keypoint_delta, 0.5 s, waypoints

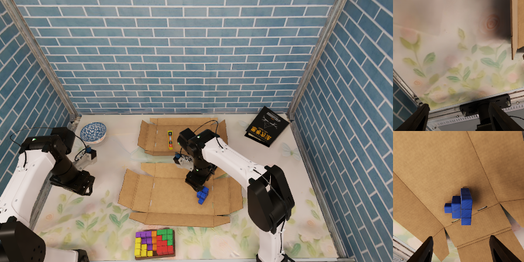R 21 781 400, 0 100 -1, 54 1 84, 66. L -392 726 347, -1 100 0, 94 0 -33, 73. Camera 895, 0 77 64, 100 0 0

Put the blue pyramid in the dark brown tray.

R500570499498499494502501502 L500500499496500504504499501
